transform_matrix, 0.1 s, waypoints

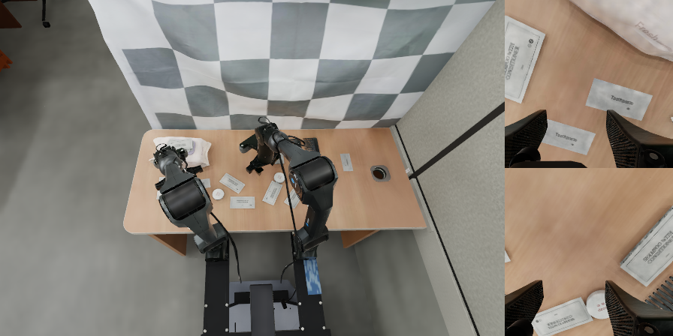R 282 -22 58, -3 -1 -100, 64 -77 -1, 61. L 210 283 53, 1 0 -100, 44 -90 0, 60. Camera -174 29 940, 46 0 -89, -1 -100 0
right matrix: 0.770 0.637 -0.035 0.282 0.637 -0.771 -0.010 -0.022 -0.033 -0.014 -0.999 0.058; gripper: 0.061
left matrix: 0.897 0.441 0.009 0.210 0.441 -0.897 0.004 0.283 0.010 0.000 -1.000 0.053; gripper: 0.060

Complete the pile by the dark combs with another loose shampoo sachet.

right matrix: 0.608 0.794 -0.015 0.250 0.794 -0.608 -0.006 0.001 -0.014 -0.008 -1.000 0.060
left matrix: 0.955 0.295 0.003 0.215 0.295 -0.955 -0.003 0.317 0.002 0.004 -1.000 0.054; gripper: 0.061
